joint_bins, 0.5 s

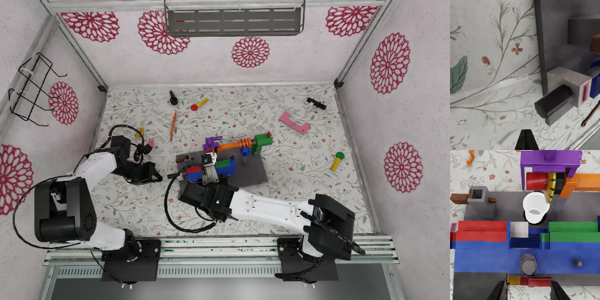R joints 70 96 68 -36 37 51, 221 24 146, 69 13 -71, 19 -98 1, 33. L joints 5 94 49 -47 35 4, 253 229 55, 3 -57 -82, 1 -82 57, 0. Camera -42 -35 905, 44 1 -90, -1 -100 -2

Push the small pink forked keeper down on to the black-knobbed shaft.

133 121 133 102 119 102 93 133 115 126 148 93 134 41
